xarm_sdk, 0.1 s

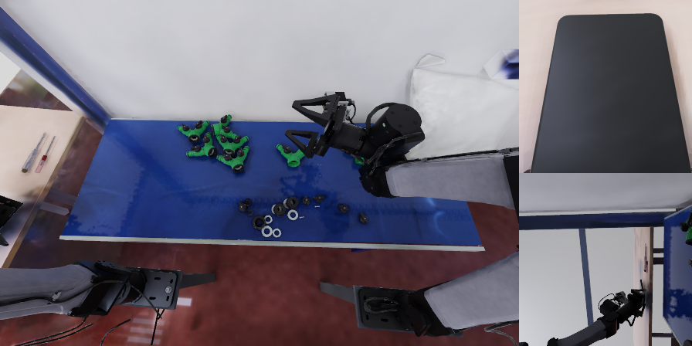R 356 -46 187, 31 95 6, -2 7 -100, 91. L 121 696 59, 20 73 -65, 96 -26 0, 82. Camera 58 -4 548, 42 6 -90, 7 -100 -4
right.set_servo_cartesian([356.0, -46.1, 187.2, -86.4, 2.1, -17.7])
right.set_gripper_position(843)
left.set_servo_cartesian([120.7, 696.4, 58.8, -179.9, -49.5, 74.7])
left.set_gripper_position(753)

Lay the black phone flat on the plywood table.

right.set_servo_cartesian([356.0, -46.1, 187.1, -86.4, 2.1, -17.7])
right.set_gripper_position(850)
left.set_servo_cartesian([123.7, 698.1, 58.8, -179.6, -48.4, 73.5])
left.set_gripper_position(605)
